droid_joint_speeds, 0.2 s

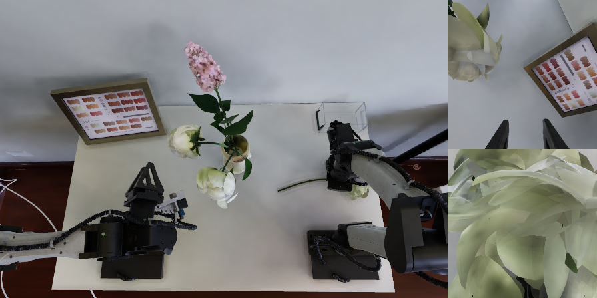R joints 6 83 37 -48 7 106, 187 -313 18, -5 -14 -99, -98 18 3, 0. L joints -86 32 26 -48 -82 73, 174 220 226, 99 -1 -11, -8 60 -80, 36. Camera -4 -2 910, 32 4 -95, 0 -100 -4

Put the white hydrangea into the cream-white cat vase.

[0.10, -0.27, 0.22, -0.41, 0.06, 0.03, 1.00, 0.00, 0.00, 0.00, 0.00, 0.00, 0.00, 0.61]
